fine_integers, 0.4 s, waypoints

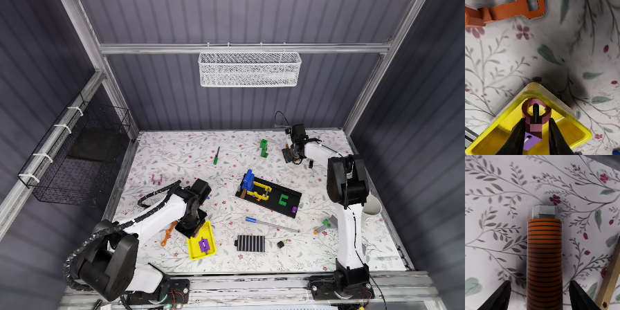R 559 -248 29, 52 -11 -84, 17 -96 23, 63. L 189 196 51, 0 0 -100, 83 -55 0, 25. Camera -123 62 872, 63 -1 -78, -2 -100 0
55939,-24817,2894,28332,3431,7855,6343,18910,19647,5077,-27663,-14888,-4,2530

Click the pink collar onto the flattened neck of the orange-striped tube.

55958,-24893,2952,28370,3339,7899,6374,18935,19633,5018,-27672,-14892,-13,2509
